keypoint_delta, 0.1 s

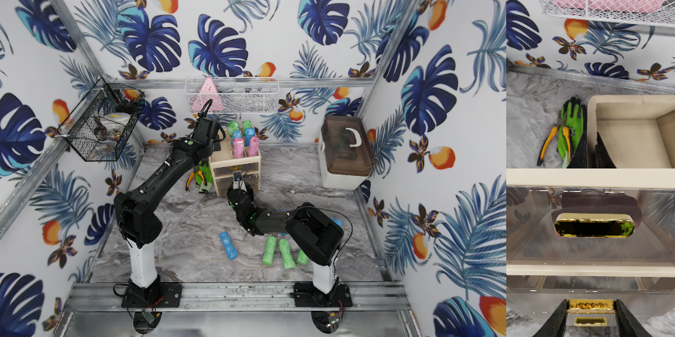R -65 746 512, -17 27 95, 98 -2 18, 47. L -190 612 636, -16 57 81, 98 1 19, 8. Camera 886, 0 78 62, 100 0 0

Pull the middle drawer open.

R509499463544499507456501491 L500500500492500498508500501
